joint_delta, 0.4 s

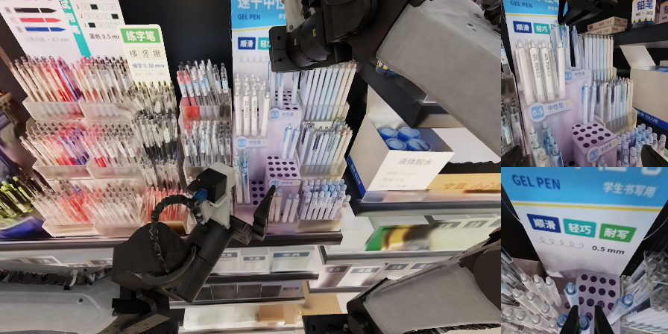R joints 26 81 98 -45 15 6, 382 -91 392, 88 14 -46, 17 -99 3, 15. L joints -73 60 10 65 -40 11, 189 -12 249, 83 -52 20, -52 -85 -2, 93. Camera -84 -1 544, 72 -5 -69, -4 -100 2

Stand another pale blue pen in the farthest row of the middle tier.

R497493502503497501485
